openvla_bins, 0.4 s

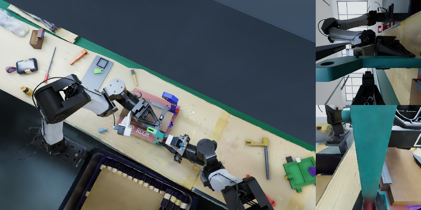R 18 136 988, -88 -31 35, 41 -88 25, 16. L -5 66 933, 77 61 -18, 0 29 96, 16. Camera 1053, 0 -27 -96

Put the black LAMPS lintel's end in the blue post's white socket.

128 128 128 128 128 128 0 137 129 125 128 127 126 0
